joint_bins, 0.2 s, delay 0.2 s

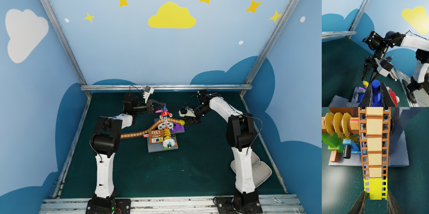R joints 17 133 111 -61 -41 -84, 435 -94 81, -8 65 -75, 99 14 2, 34. L joints -11 126 79 50 71 -36, 468 46 205, 11 -99 1, -81 -9 59, 13. Camera -112 78 906, 63 -3 -78, -2 -100 2

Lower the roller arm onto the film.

128 128 128 128 128 128 0 127 126 124 131 128 141 0
